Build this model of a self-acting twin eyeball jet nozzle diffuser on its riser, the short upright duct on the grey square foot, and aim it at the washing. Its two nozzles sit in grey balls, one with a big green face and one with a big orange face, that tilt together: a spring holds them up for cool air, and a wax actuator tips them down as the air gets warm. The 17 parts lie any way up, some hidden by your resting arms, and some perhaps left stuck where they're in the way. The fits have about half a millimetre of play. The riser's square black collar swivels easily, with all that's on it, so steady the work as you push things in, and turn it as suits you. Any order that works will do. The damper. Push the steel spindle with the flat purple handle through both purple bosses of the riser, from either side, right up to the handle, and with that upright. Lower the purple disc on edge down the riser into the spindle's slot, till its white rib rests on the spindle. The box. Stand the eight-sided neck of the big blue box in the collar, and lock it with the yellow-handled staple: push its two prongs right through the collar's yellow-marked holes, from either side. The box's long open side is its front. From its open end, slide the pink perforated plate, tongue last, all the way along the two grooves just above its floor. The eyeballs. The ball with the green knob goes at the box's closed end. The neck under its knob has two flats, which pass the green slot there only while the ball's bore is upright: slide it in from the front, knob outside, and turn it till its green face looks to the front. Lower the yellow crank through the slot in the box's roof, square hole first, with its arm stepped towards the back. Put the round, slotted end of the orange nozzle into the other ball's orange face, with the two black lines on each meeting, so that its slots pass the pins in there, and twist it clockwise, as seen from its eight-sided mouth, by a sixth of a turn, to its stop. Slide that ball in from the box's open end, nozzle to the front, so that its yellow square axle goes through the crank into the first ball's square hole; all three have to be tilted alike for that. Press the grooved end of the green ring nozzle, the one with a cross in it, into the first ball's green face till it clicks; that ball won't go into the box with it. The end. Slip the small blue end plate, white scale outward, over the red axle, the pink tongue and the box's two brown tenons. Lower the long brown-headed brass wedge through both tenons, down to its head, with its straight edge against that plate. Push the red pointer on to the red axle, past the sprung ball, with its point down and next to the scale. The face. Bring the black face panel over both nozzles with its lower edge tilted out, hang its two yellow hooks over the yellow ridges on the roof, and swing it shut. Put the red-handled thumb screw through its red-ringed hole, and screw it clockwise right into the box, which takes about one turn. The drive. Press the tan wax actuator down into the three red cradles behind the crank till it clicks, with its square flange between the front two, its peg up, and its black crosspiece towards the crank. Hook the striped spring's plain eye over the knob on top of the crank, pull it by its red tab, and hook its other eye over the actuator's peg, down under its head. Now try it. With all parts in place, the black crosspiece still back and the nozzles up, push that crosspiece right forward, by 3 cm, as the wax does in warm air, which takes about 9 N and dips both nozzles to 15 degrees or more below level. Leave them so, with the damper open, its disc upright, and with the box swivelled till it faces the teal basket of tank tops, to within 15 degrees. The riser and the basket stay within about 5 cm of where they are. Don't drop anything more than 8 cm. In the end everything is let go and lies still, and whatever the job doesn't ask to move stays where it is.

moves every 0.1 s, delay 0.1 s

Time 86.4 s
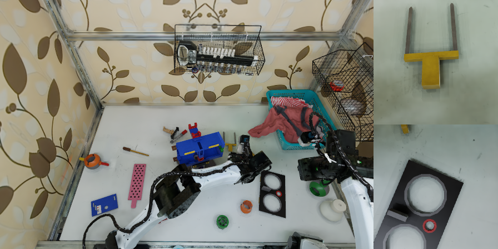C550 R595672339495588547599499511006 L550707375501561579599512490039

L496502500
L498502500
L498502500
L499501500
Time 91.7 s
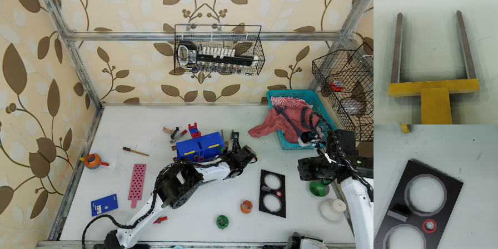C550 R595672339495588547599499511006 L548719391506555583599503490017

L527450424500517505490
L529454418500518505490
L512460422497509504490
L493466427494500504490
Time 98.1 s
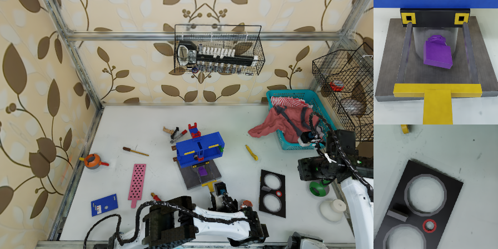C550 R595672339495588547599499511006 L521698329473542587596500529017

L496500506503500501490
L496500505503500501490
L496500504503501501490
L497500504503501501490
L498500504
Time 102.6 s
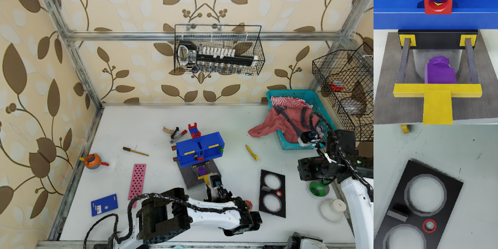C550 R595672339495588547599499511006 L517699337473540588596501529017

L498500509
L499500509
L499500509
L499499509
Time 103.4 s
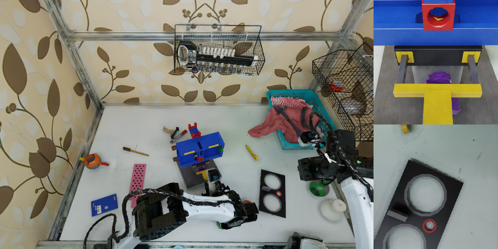C550 R595672339495588547599499511006 L516699342473540588596501529017

L499500509
L499500509
L499500509
L499500510501499500490
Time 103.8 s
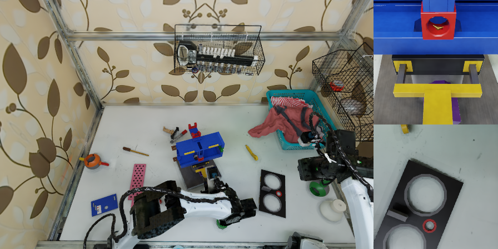C550 R595672339495588547599499511006 L515699344474540588596501528017

L499500509
L499500509
L498500510
L498499509
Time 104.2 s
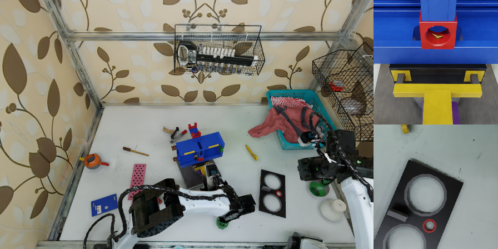C550 R595672339495588547599499511006 L514699347473540588596501529017

L498498509502499500490
L497497509
L496496509503498500490
L496496507503499500490
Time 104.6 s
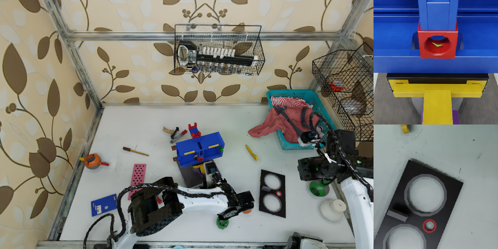C550 R595672339495588547599499511006 L514699349473540588596501529017

L497496506503498500490
L497496506503498500490
L497496506503498500490
L497496506503498500490
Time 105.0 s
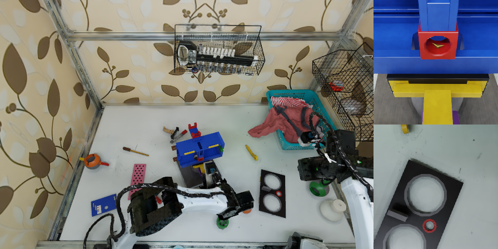C550 R595672339495588547599499511006 L514699349473540588596501529017

L497496506503498501490
L497496506503498501490
L497496506503499500490
L499498503501499500490
L500499500500500500490
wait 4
L497499500500505500490
L495500498500510500490
L494500498500510500490
L496500499500509501490
L498500499500505501490
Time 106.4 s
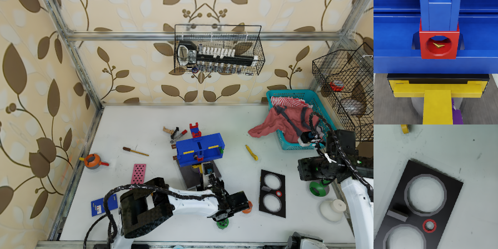C550 R595672339495588547599499511006 L513699348480540590598500522017

L500499499500503500490
hold
hold
L500499500500501500514
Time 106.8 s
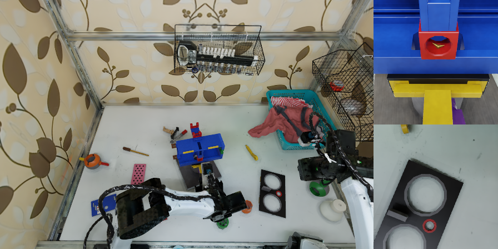C550 R595672339495588547599499511006 L512699348482539590598501519017

L500499500500500500509
L501499500500500500507
L504505496
L506508494497502500500
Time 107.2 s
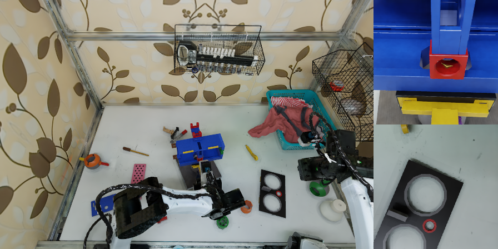C550 R595672339495588547599499511006 L510696350480537591598500521026

L506508494497502500500
L505507495497501500500
L504507496497501500500
L504507497497501500500
L504506499
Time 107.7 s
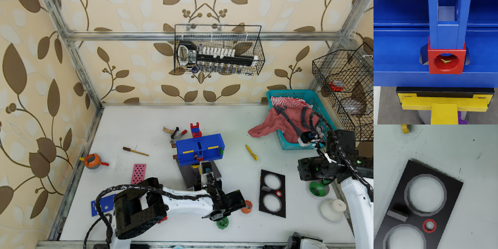C550 R595672339495588547599499511006 L511697349481537591598502520026

L504505500
L503504500
L501504500
L500502500
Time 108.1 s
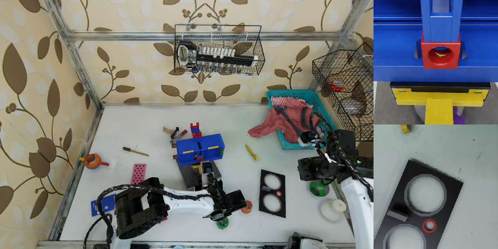C550 R595672339495588547599499511006 L512698349481539590598502520026

hold
hold
L502495488500500499500
L504490476
L500481480492495490500
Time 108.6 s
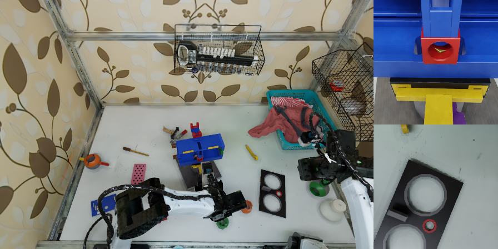C550 R595672339495588547599499511005 L512697347482540590598501520026

L491476490485490483500
L480473506480485476500
L474467514477484471500
L477467514479486470500
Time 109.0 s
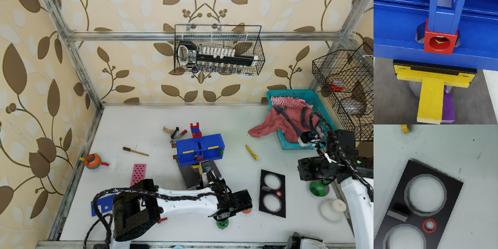C550 R595672339495588547599499511005 L513692345483554583595488528026

L482471511480490470500
L489481505485494477500
L494487502488497483500
L499492499493499490500
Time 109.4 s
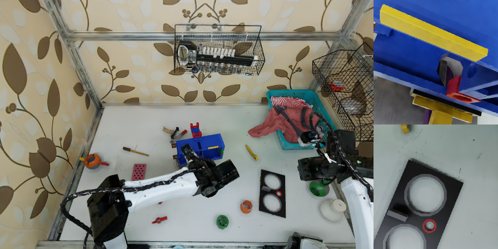C550 R595672339495588547599499511005 L507684350489571570585470544026

L500492499496500493500
L499491499499500495500
L498489501500500496500
L497488502501499496500
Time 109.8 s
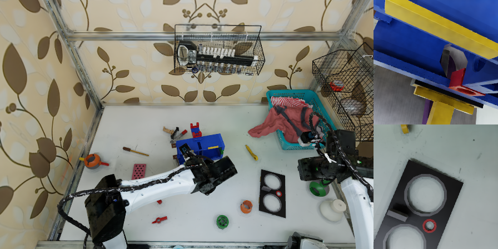C550 R595672339495588547599499511005 L507685349492575566584469545026

L497488502501499496500
L497489502501499497500
L499492501
L500496501
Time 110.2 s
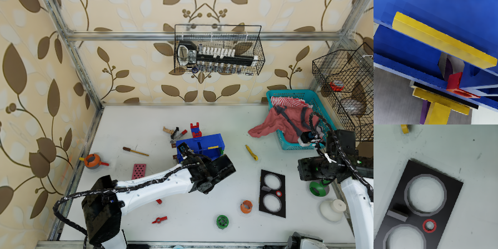C550 R595672339495588547599499511005 L506682349494575566582466546026

hold
hold
hold
R489491500502495493516 L481498495497503504500
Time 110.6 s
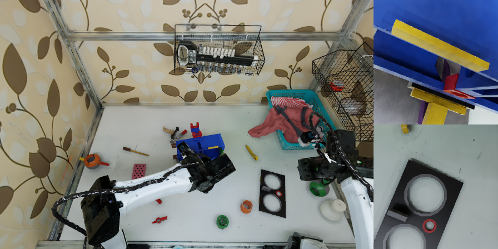C550 R595672339495588547599499511005 L506682349494575566582466546026

R477481500504489486516 L462494489493506508500
R461490500509483478509 L445491484490509511500
R457501500514482472500 L438492480488511513500
R457515500518483469500 L439498478486514515500
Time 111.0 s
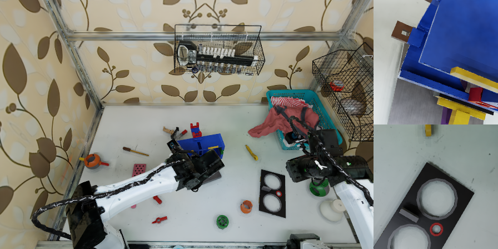C550 R583671338497587549594486530021 L496677347494577563584469545026

R459522505522486468500 L440503476485516516500
R457520513529489469500 L441505475484517516500
R453516517534489473500 L441504475485518514500
R447514520538490477500 L442503478486520513500
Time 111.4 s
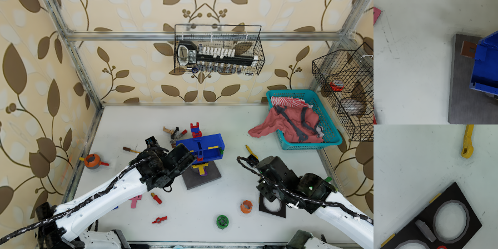C550 R564682334506578563570452553021 L476672342493583555590481539026

R441512520541491482500 L442504480486522512500
R435510519542491488500 L444506488489526512500
R431507517543491493500 L447509494491529511500
R428505515541492499500 L451512503493534510500
